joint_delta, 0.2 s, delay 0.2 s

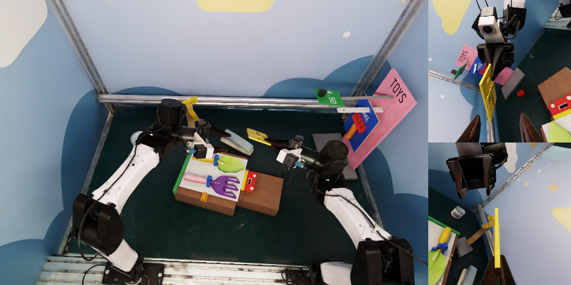R joints 6 77 47 36 -60 -43, 343 -121 318, 40 91 6, 59 -31 74, 3. L joints -19 95 85 -17 69 82, 329 12 331, -3 -98 -18, -56 17 -81, 45. Camera -100 17 963, 56 4 -83, 4 -100 -1

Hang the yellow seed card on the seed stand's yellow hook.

R544516555419451387497 L501492502517503490501
